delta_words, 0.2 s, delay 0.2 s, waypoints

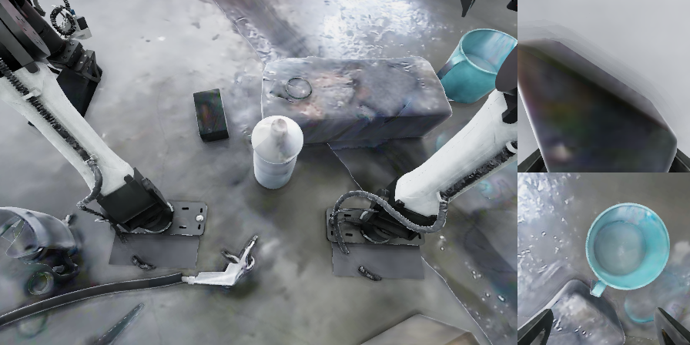R 433 347 422, 28 94 17, 77 -12 -63, 94. L -473 526 457, 2 100 0, 98 -2 -22, 87. Camera 547, -1 94 33, 100 1 0

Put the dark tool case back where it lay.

R right 0 tipleft 1 open 1 L right 10 up 30 tipnear 1 close 24
